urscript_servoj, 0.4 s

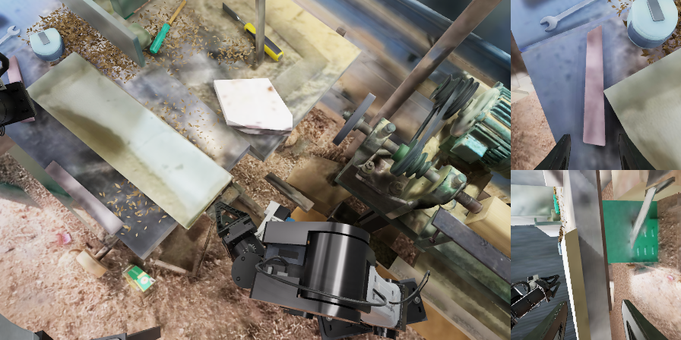R joints 67 125 15 84 41 108, 229 -27 3, 87 36 -34, -31 -13 -94, 52. L joints 8 116 77 -13 -3 -5, 505 357 60, 59 14 -80, 23 -97 0, 46. Camera 57 1 729, 33 -14 -93, -17 -98 9
servoj([1.1696, 2.1879, 0.2600, 1.4629, 0.7207, 1.8803]) # right
rq_move(110) # right
servoj([0.1320, 2.0312, 1.3435, -0.2342, -0.0583, -0.0808]) # left
rq_move(128) # left

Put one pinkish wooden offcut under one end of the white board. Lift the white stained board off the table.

servoj([1.0825, 2.1420, 0.3188, 1.3947, 0.5874, 1.8161]) # right
rq_move(111) # right
servoj([0.1387, 2.1048, 1.3288, -0.1850, -0.0482, -0.0737]) # left
